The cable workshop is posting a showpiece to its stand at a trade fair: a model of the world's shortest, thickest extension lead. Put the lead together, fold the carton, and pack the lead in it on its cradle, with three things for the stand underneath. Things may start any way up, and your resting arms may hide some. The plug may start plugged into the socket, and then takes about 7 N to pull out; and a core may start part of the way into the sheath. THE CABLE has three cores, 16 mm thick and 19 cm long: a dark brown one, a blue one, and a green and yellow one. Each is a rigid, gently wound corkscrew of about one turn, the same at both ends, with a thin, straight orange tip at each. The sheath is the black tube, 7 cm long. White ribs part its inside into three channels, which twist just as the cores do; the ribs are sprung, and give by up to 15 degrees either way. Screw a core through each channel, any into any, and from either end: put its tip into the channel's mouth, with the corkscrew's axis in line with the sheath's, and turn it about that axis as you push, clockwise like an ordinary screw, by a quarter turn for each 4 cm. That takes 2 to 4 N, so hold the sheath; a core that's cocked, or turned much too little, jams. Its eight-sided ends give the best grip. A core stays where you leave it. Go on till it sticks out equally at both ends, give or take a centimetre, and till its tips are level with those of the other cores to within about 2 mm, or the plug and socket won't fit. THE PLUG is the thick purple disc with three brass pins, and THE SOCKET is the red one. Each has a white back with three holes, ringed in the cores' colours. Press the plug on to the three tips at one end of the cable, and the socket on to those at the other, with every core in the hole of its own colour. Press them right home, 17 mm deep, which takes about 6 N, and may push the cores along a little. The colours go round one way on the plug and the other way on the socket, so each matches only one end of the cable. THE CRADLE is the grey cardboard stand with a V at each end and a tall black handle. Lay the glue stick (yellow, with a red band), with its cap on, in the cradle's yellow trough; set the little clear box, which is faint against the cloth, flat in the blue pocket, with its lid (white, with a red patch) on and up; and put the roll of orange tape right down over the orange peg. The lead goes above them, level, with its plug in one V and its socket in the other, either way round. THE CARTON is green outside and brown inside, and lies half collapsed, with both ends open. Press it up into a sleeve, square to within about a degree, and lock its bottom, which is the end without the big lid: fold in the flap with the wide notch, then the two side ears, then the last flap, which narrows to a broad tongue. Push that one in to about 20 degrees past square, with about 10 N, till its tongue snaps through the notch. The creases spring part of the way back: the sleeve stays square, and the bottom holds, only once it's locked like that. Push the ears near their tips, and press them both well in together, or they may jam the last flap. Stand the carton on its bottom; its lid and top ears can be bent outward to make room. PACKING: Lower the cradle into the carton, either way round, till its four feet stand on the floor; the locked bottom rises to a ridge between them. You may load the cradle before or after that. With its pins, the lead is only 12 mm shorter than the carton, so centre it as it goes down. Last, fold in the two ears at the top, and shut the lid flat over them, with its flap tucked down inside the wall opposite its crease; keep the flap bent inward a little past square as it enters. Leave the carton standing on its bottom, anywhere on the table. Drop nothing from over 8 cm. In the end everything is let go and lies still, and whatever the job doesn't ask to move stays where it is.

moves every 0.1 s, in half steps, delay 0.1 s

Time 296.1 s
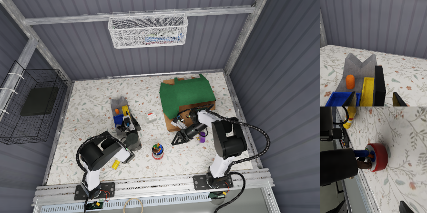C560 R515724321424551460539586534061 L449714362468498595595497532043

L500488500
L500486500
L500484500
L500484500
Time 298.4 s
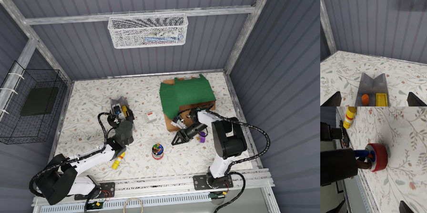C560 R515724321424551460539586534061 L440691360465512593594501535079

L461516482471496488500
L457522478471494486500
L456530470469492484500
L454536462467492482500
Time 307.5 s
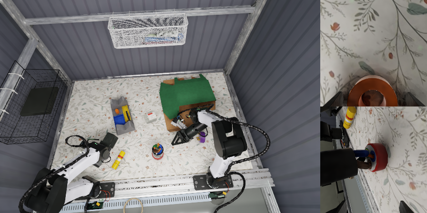C560 R515724321424551460539586534061 L407742313454586522544500590073

L500502498500500498494
L500502496500500498494
L500502496500500498494
L500502496500500498494
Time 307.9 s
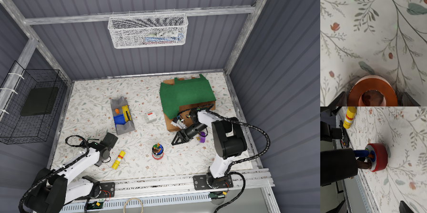C560 R515724321424551460539586534061 L407742313454586523544500590064

L500502496500500498494
L500504496498500498494
L500502498498500498494
L500502498498500498494
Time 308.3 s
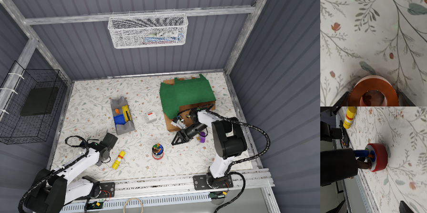C560 R515724321424551460539586534061 L407742313454586523544500590056

L502502498500500498494
L502502498500500498494
L502502498500500498494
L504502500500500498494
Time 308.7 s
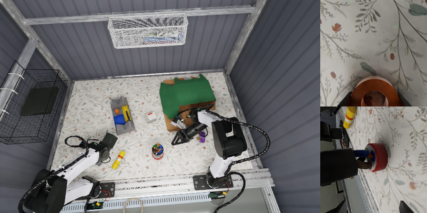C560 R515724321424551460539586534061 L407742313454586523544500590051

L504502500500500498495
L504502500500500498507
L504502500
L504502500
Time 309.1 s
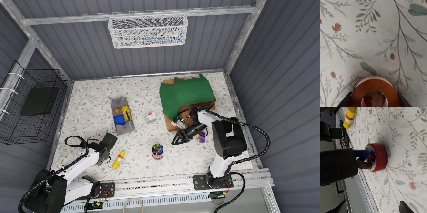C560 R515724321424551460539586534061 L407742313454586523544500590051

L504502500
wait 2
L504478504
L506454506502500496500
L506426508
L505406512504504498500
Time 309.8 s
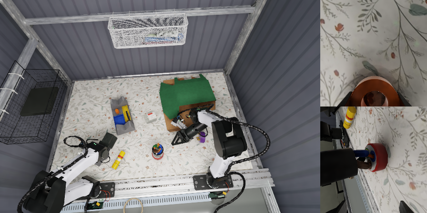C560 R515724321424551460539586534061 L408738313455586523544498590051

L509406528502514502500
L514412541496526504500
L521428559496534504500
L526438571500538504500
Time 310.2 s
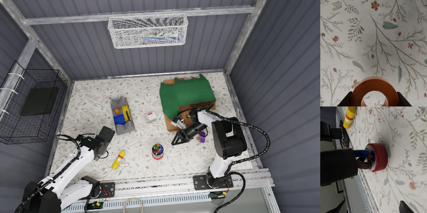C560 R515724321424551460539586534061 L411724320459586530551495586051

L524452569502538502500
L528450580504542502500
L531442592506548502500
L535438604508552502500
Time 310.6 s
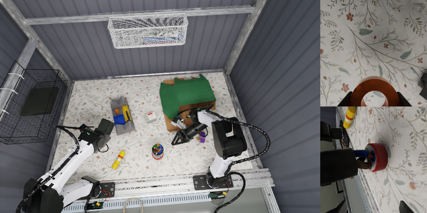C560 R515724321424551460539586534061 L414718328464587534566498575051

L534440608508554502500
L526456581508540502500
L526460583508542502500
L527460590508546502500
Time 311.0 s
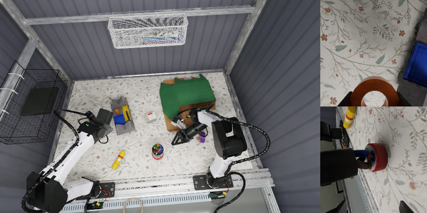C560 R515724321424551460539586534061 L418713339471587541581499559051

L529458606508552500500
L530458614510554501500
L530464614512558501500
L530468612512558501500
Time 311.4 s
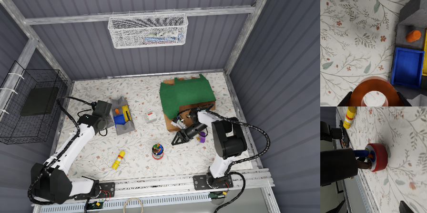C560 R515724321424551460539586534061 L421711351481588543592501539051

L530470612514560499500
L532470614514560499500
L532470614516560497500
L534470614518560497500
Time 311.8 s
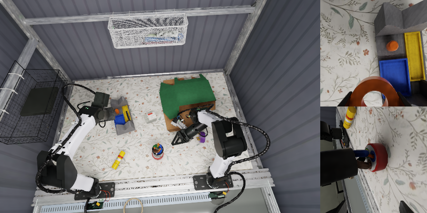C560 R515724321424551460539586534061 L424712363493589545599501513051

L534470610520560497500
L535470604520558497500
L528468584520544497500
L519482559518530497500
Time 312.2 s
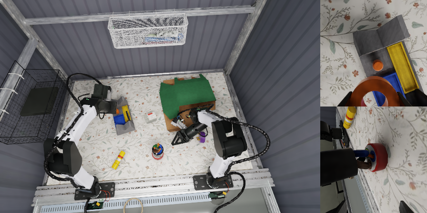C560 R515724321424551460539586534061 L427713374506589545599499488051

L514494539516518499500
L508502534516512499500
L506512532514508499500
L505516528510506499500
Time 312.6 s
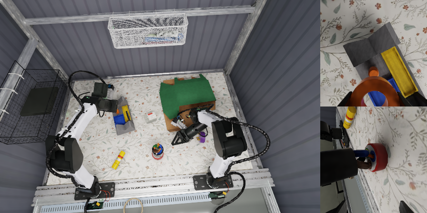C560 R515724321424551460539586534061 L428715375509589545598499482051

L504508530512506497500
L504502530514504497500
L502502530514504497500
L500500530514502499500
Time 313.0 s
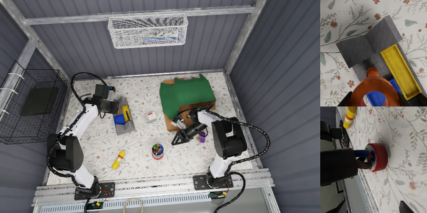C560 R515724321424551460539586534061 L429718375510589544598499480051

L500494532514502499500
L500490532514502499500
L500484530514500499500
L499478528514500501500
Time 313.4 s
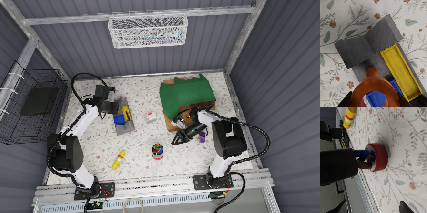C560 R515724321424551460539586534061 L429718375510589545598499480051

L499478526514500501500
L499478528514500499500
L501480526514500499500
L501478526514500499500
L499478528514500501500
L499480526514500501500
L499478528514500499500
L501478528514500499500
L501478526514500499500
L499478528514500501500
L499478528514500501500
L501478528514500499500
L501478526514500499500
L501478526514500499500
L499478528514500501500
L499480528514500501500
L501478528514500499500
L501478526514500499500
L501478528514500499500
L499480528514500501500
L499478526514500501500
L501478528514500499500
L501478526514500499500
L501494520512502501500
L499508514510502501500
L499522518512502501500
L501522528514502501500
L502514538518502499500
